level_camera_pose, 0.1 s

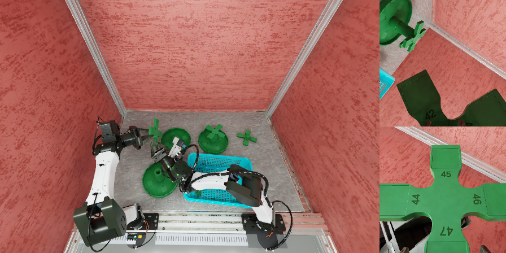R -159 600 387, -59 -27 76, 18 87 45, 59. L -181 586 440, 80 25 55, -11 -83 55, 23. Camera 878, 0 77 63, 100 0 0
R460650347441473576518587545059 L455646360580525555489417555023

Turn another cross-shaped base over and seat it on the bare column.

R460650347441473576518587545055 L455646360580525555489417555000
